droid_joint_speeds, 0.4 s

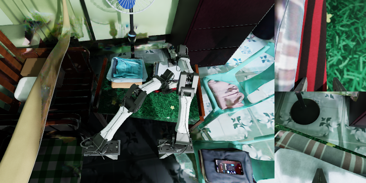R joints -8 150 127 -33 -14 -19, 633 -271 102, 58 16 -80, 25 -97 -1, 0. L joints -45 156 127 -31 16 42, 411 -252 46, 16 -54 -83, -98 -3 -17, 38. Camera -139 17 1029, 48 -2 -88, -3 -100 0

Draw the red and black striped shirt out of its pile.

[0.00, 0.06, -0.10, 0.16, 0.00, 0.00, 1.00, 0.00, 0.02, 0.03, -0.03, 0.02, -0.01, 1.00]
